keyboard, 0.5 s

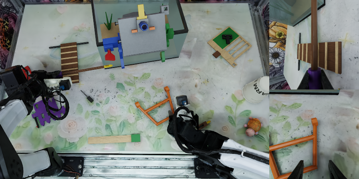R 147 800 199, -17 66 73, 98 1 22, 44. L -315 772 345, 38 59 71, 12 73 -68, 20. Camera 844, -1 94 34, 100 2 0

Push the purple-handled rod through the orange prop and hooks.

R> a1 r1 w1 L> x20
